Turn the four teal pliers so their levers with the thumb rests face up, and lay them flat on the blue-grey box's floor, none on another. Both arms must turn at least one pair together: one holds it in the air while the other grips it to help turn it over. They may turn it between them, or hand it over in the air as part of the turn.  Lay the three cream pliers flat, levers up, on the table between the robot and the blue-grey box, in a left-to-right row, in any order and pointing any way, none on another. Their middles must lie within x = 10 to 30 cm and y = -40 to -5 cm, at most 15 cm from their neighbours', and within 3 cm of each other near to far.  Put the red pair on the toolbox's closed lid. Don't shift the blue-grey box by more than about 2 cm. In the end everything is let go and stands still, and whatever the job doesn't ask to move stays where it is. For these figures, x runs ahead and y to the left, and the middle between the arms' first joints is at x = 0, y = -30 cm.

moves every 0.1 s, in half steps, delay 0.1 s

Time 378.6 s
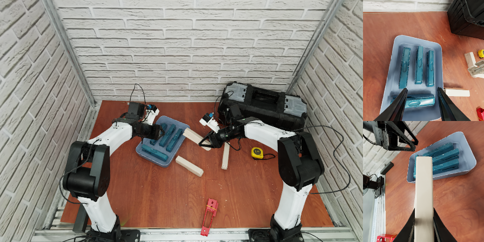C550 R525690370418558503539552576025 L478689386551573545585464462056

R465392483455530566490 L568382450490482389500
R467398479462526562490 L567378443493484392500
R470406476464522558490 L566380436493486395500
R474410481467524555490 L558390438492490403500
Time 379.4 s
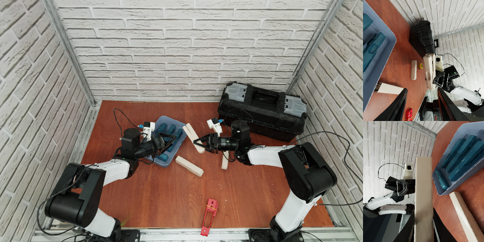C550 R517678363403517516520595524025 L496676365585518549526404490056

R489466485459528544490 L525460477487482441500
R492474486472520531490 L520460484493488460500
R496478484481514521490 L517464489498494474500
R503476492494510514490 L506470500501494486500
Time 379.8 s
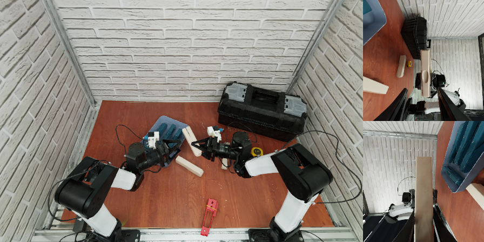C550 R514676358403505523505600501024 L502675359586504551504400501056

R507476499503508509490 L499482501500494492500
R507476502507506507490 L494488505500494494500
R506478500508504506490 L493488504502494496500
R507478499510504505490 L493490504502494496500
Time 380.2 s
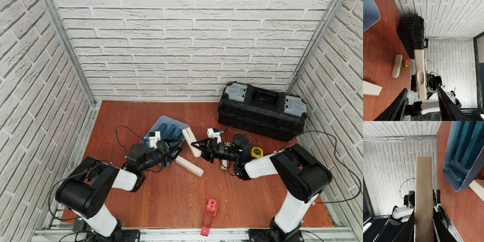C550 R514676358403504524503600496024 L503674359586501551501400502056

R507480499510504505490 L493490504503494497500
R506482500508504503490 L494492503503494497500
R506484500508502503490 L496494501
R503486500507502502490 L497496500
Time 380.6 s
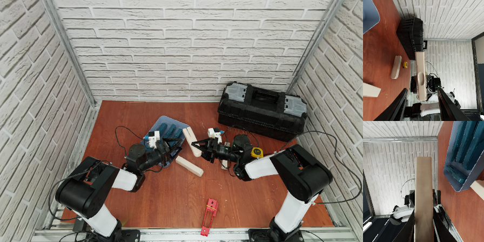C550 R514674358403502526501600498024 L502673360585500553500400501056

R503492500 L499494499
L500496497
L500496497
R501504501 L500496497
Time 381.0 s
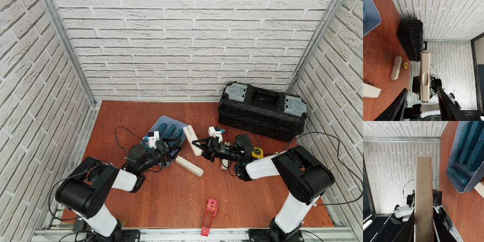C550 R514672358404500526500600500024 L502673360584500554499400501056

R500504500 L501496499
R500504500
R500504500
R500504500
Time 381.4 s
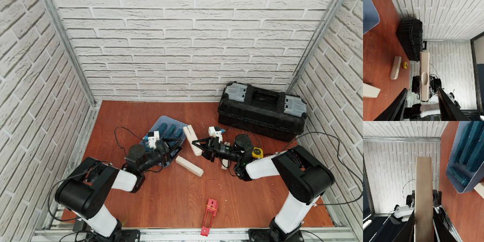C550 R514672358404500526500600501024 L502672359584500554499400501056

R500504500
R500504500
R500504500
hold
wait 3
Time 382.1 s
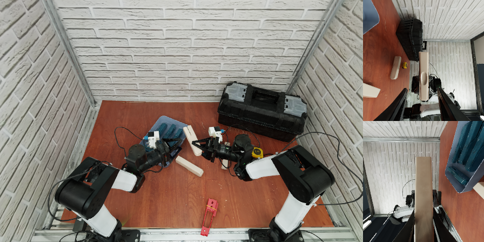C550 R514673358404501526501600500024 L502672359584500554499400501056

hold
L522504521499498501500
L544506544497496503500
L560504553
L560508556
L545512540496496504500
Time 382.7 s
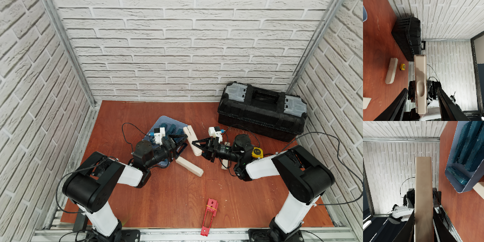C550 R515673358404501526501600500024 L510671364585498553498400499056

L536514532496498504500
L522516523
L515514519497500503500
L508514512
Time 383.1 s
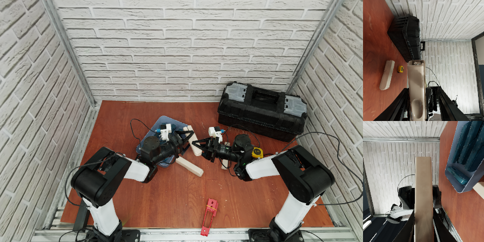C550 R515673358404501526501600500024 L515670367584497554498400499056

L505516509
L504512507497500503460
L504512507497500503460
L504512507497500503463
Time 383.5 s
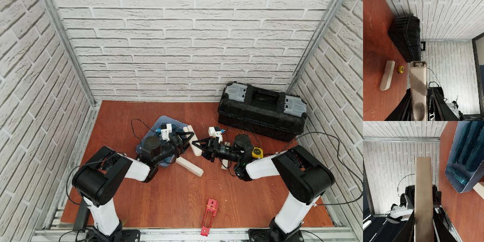C550 R515672358404500526501600501024 L515671368584498554498400500031

R500506500 L504504507501500501476
R500506500 L503504506501500501477
R499504499 L501504504501500501477
R497504497497498500528
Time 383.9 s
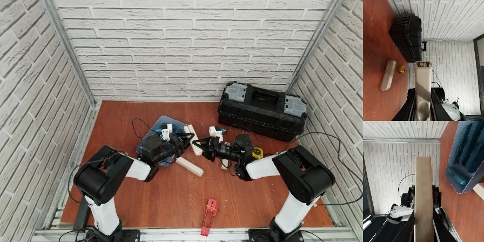C550 R515672358404500527501600501024 L516671368585499553499400500025

R497502497499498501528
R497502497499498501525
R497502497
R496502498 L499496501
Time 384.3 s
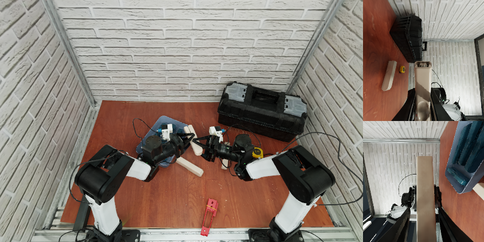C550 R515673358404500527501600500051 L516672369585500553500400500025

L500496500
R520500487503496500500 L475492482501502499490
R543500473503494500500 L450490464501506499490
R572542466488496478500 L440542444486508526490
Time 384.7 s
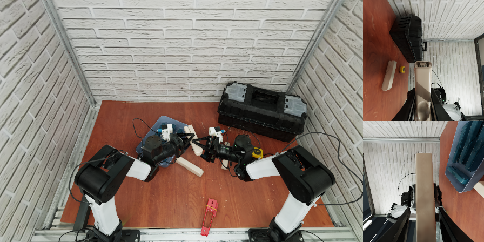C550 R515674356403501526501600499052 L515673368585500553500400500025

R590570468478500458500 L436588434471510554490
R580552486485506446500 L463580439473512568490
R568546500490510439500 L478570444477512573490
R564554495490510430500 L477576437477512578490
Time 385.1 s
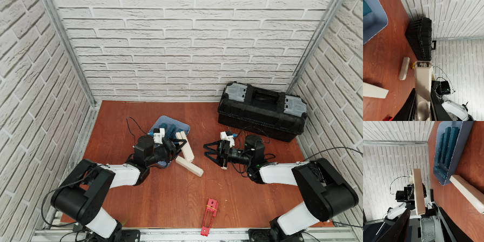C550 R528678354406518529517598493052 L507677362583520552520402506025

R570562490490512422500 L472580428477512581490
R580572480489512409500 L462590418475512588490
R584574476490512401500 L454592415475512594490
R590576488490514395500 L451596417474512598490
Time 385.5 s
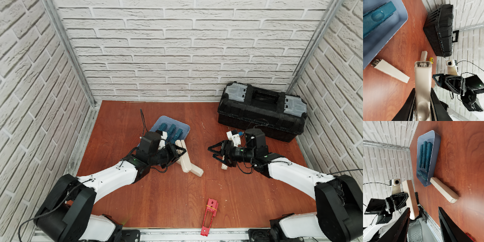C550 R536684354420549534549587490052 L505683354573552545554416509025

R594578492490514392500 L448598420472512602490
R596568501493518392500 L449586424475510600490
R597558505494520394500 L449576427479508598490
R592546508497520397500 L450562429482506593490
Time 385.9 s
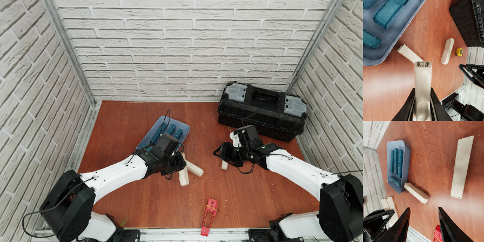C550 R545692355453580537582555484052 L505692344546582534585449509025

R587534512501522401500 L456552435487504589490
R570532517502518414500 L467552446489504576490
R557534518501516428500 L475554455490504566490
R543530517500512450500 L476546468493500545490
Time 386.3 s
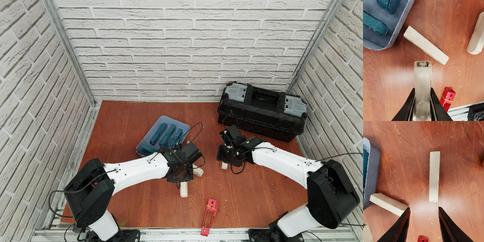C550 R551699357493592538597516480052 L506700335515595527599484501025

R531522512500506470500 L480536478496498528490
R524506508501504483500 L476518486498496515490
R517496506500504489500 L476510492500494511490
R514494506500504492500 L476508492498494510490
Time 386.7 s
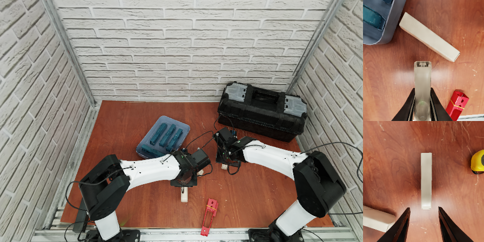C550 R554704358506592538597503478052 L507704333506597525600495499025

R513494505500504492500 L478508491498494510490
R513494505500502492500 L476510489497494511490
R513494505499502493500 L478510491497494511490
R510494502499502493500 L479510489495496510490
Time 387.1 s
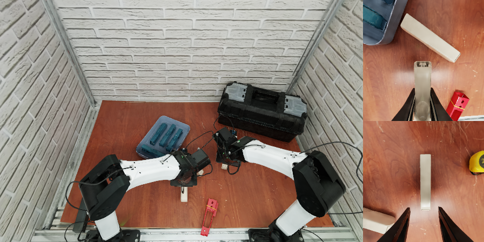C550 R554704359507592539597502477052 L506704333505597526600495499025

R510498499 L482508489497498508490
R510502496 L488506492
R507502496 L490504495
R503502497 L493504495
